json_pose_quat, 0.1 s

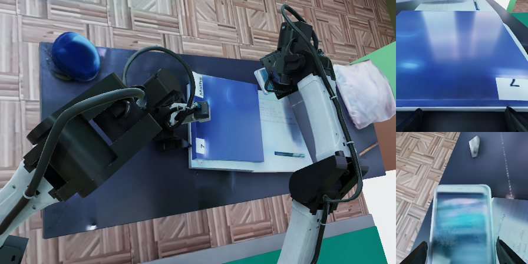R 587 -271 73, 43 -49 -76, -76 -64 -2, 74. L 370 -54 14, 19 -88 -43, -98 -22 1, 91. Camera 45 263 726, 38 -41 -83, 16 -85 50
{"right": {"position": [0.587, -0.271, 0.073], "rotation": [0.138, 0.849, -0.398, 0.318], "gripper": 0.074}, "left": {"position": [0.370, -0.054, 0.014], "rotation": [0.339, 0.662, -0.525, 0.414], "gripper": 0.091}}

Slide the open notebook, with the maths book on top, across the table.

{"right": {"rotation": [0.137, 0.850, -0.397, 0.317], "gripper": 0.060}, "left": {"position": [0.380, -0.099, 0.020], "rotation": [0.347, 0.645, -0.535, 0.422]}}
